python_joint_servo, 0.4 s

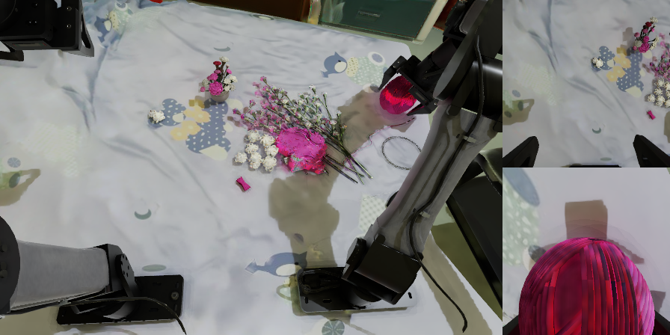R joints -31 133 110 -60 -14 15, 432 -404 34, 22 17 -96, -68 -68 -27, 92. L joints 13 77 98 -85 7 10, 272 243 305, 44 -2 -90, 1 -100 3, 92. Camera -80 -2 562, 52 -4 -85, -5 -100 2
right.servo_j([-0.533, 2.324, 1.919, -1.050, -0.246, 0.260])
right.gripper.move(0.092)
left.servo_j([0.222, 1.337, 1.704, -1.481, 0.126, 0.175])
left.gripper.move(0.092)

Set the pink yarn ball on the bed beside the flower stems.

right.servo_j([-0.522, 2.323, 1.907, -1.010, -0.224, 0.258])
